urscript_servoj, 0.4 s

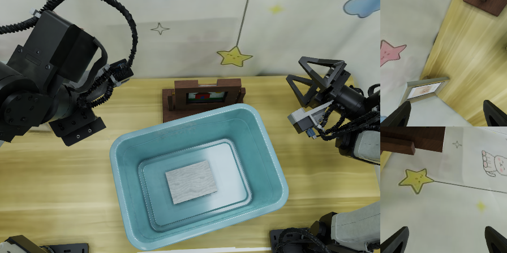R joints -21 100 28 74 -71 -97, 365 -279 170, 65 76 1, -12 9 99, 93. L joints -35 85 92 -77 -19 33, 287 175 250, 43 9 -90, -81 -40 -43, 93. Camera 59 -5 726, 32 -5 -95, -6 -100 3
servoj([-0.3656, 1.7537, 0.4947, 1.2894, -1.2347, -1.6902]) # right
rq_move(3) # right
servoj([-0.6074, 1.4906, 1.5998, -1.3512, -0.3258, 0.5781]) # left
rq_move(3) # left

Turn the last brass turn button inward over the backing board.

servoj([-0.3706, 1.7626, 0.5043, 1.2727, -1.2395, -1.6878]) # right
rq_move(0) # right
servoj([-0.6083, 1.4980, 1.6046, -1.3541, -0.3261, 0.5786]) # left
rq_move(0) # left
